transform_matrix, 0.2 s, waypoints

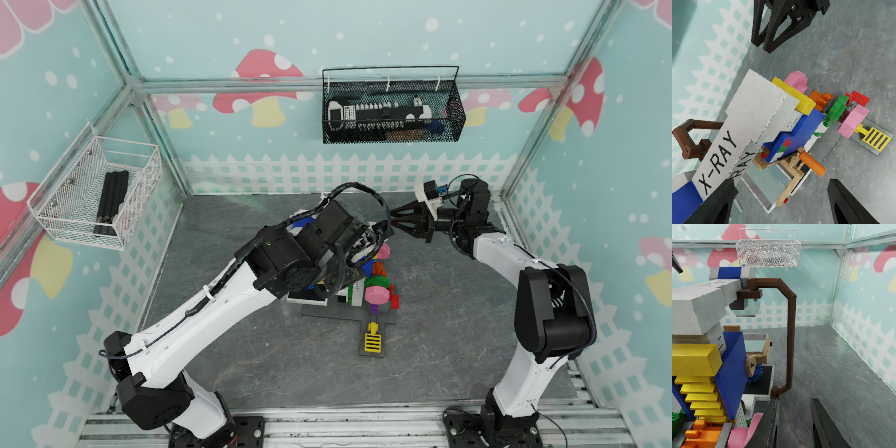R 413 -99 265, 12 99 -6, 99 -12 1, 25. L 262 25 334, 61 -31 -73, -77 -45 -46, 71. Camera -121 48 892, 63 -1 -77, -1 -100 0
right matrix: 0.000 0.993 0.118 0.413 0.062 -0.118 0.991 -0.099 0.998 0.008 -0.062 0.265; gripper: 0.025
left matrix: 0.184 -0.770 0.611 0.262 -0.840 -0.446 -0.308 0.025 0.510 -0.457 -0.729 0.334; gripper: 0.071

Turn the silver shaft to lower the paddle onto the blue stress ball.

right matrix: 0.004 0.993 0.117 0.414 0.062 -0.117 0.991 -0.099 0.998 0.003 -0.063 0.263; gripper: 0.024
left matrix: 0.033 -0.538 0.842 0.239 -0.924 -0.337 -0.179 0.024 0.380 -0.773 -0.509 0.327; gripper: 0.072
